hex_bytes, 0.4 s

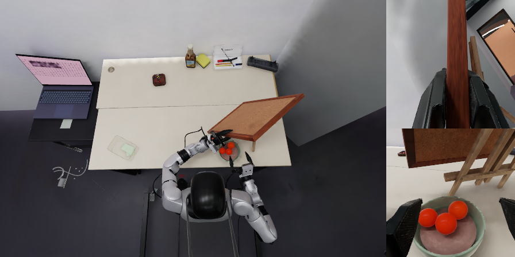R 221 963 185, -25 9 97, 97 0 25, 81. L 161 803 261, 79 -58 20, 54 50 -67, 16. Camera 1096, -2 94 33, 100 2 0

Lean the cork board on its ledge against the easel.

8008008008008008000197EC80A8BD8088BE6AAFFF
